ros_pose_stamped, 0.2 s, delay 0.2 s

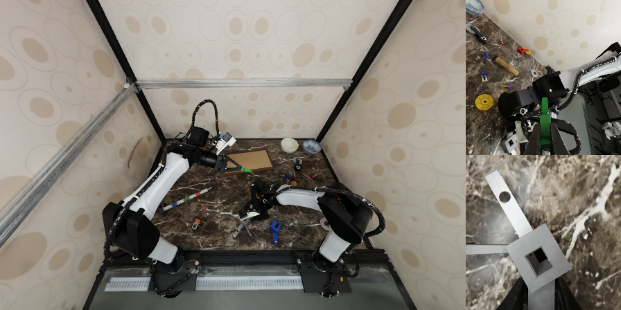R 183 -27 15, -19 43 -88, 92 39 -1, 31. L 280 43 316, -11 -94 -31, -71 -14 69, 10. Camera -55 64 799, 63 -1 -77, -1 -100 0
right_pose: {position: {x: 0.1833, y: -0.0272, z: 0.0150}, orientation: {x: -0.538, y: -0.806, z: -0.130, w: 0.207}}
right_gripper: {position: 0.0308}
left_pose: {position: {x: 0.2797, y: 0.0430, z: 0.3161}, orientation: {x: 0.733, y: -0.344, z: 0.183, w: 0.557}}
left_gripper: {position: 0.0103}

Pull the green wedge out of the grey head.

right_pose: {position: {x: 0.1884, y: -0.0373, z: 0.0498}, orientation: {x: -0.540, y: -0.805, z: -0.134, w: 0.205}}
right_gripper: {position: 0.0306}
left_pose: {position: {x: 0.3076, y: 0.0945, z: 0.2875}, orientation: {x: 0.750, y: -0.351, z: 0.243, w: 0.504}}
left_gripper: {position: 0.0000}
